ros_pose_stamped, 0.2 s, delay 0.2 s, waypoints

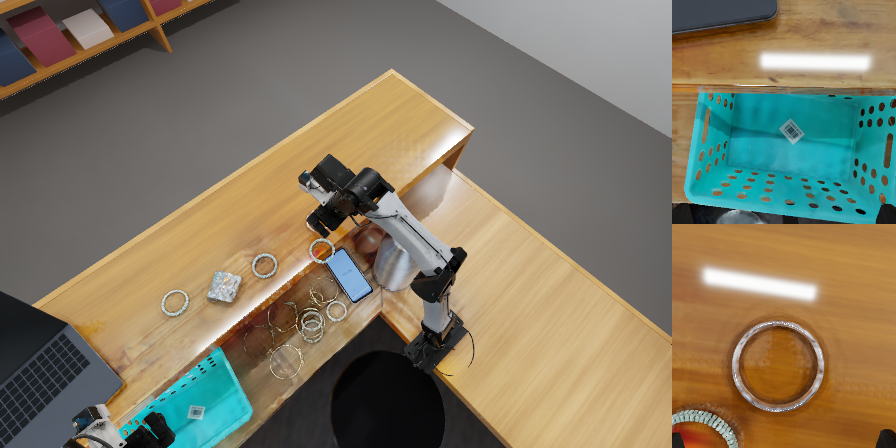R 407 -250 292, 40 7 -91, 16 -99 0, 95. L 276 350 301, 46 -2 -89, 0 -100 2, 95. Camera 68 21 1092, 34 -30 -89, -67 -75 0
right_pose: {position: {x: 0.4069, y: -0.2501, z: 0.2917}, orientation: {x: -0.975, y: -0.080, z: -0.208, w: 0.020}}
right_gripper: {position: 0.0946}
left_pose: {position: {x: 0.2761, y: 0.3501, z: 0.3006}, orientation: {x: 0.971, y: 0.004, z: 0.237, w: 0.010}}
left_gripper: {position: 0.0946}

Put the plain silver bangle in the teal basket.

right_pose: {position: {x: 0.4224, y: -0.2447, z: 0.2573}, orientation: {x: -0.975, y: -0.080, z: -0.208, w: 0.020}}
